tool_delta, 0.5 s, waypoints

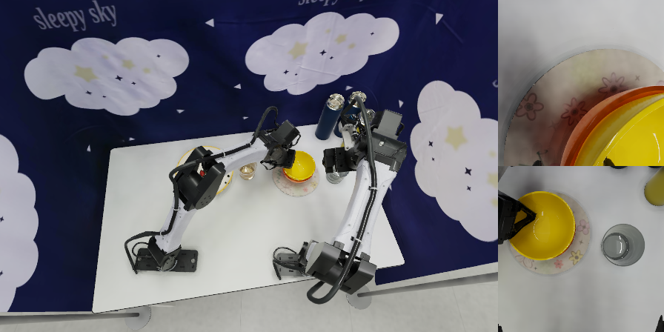R 263 673 381, -6 89 46, 99 1 13, 91. L 137 883 491, 38 89 23, 89 -29 -36, 34. Camera 937, 0 88 47, 100 0 0

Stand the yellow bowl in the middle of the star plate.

R500500500500500500501 L516506451508501504501
